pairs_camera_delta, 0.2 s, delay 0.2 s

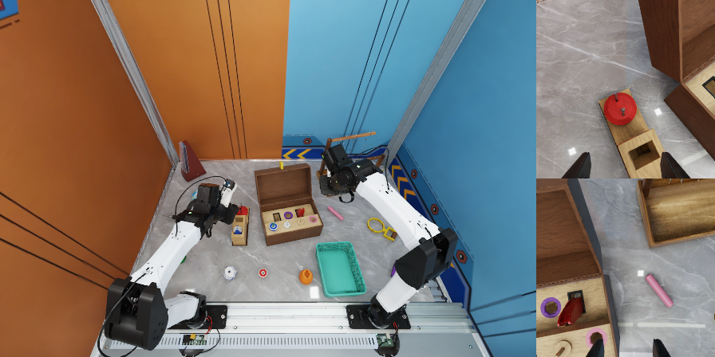R 229 34 820, 3 18 98, 100 -6 -2, 35. L -142 111 848, 30 -3 95, 91 31 -28, 51. Camera 879, -1 -65 -76

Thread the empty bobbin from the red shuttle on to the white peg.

R: position x=+40 y=+44 z=-11 rotation rx=-5.4 ry=-0.8 rz=+3.1 grip=+1 | L: position x=+0 y=+0 z=+0 grip=-1
